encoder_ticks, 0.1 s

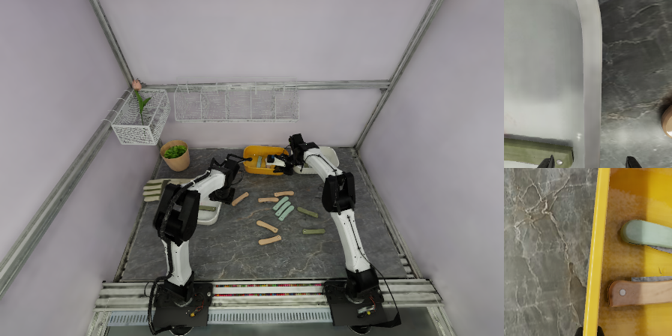R joints 15 150 137 -56 -32 -73, 536 -66 57, 16 59 -79, 98 -1 20, 6. L joints -22 111 79 -51 -14 -11, 367 200 56, 19 18 -97, -16 -96 -21, 45. Camera -124 70 875, 64 -1 -77, -2 -100 1
2219,3756,3608,1408,1684,1219,6,1797,3308,2944,1466,1885,1924,45

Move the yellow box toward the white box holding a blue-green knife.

2219,3763,3606,1408,1683,1221,0,1798,3308,2944,1466,1885,1924,46
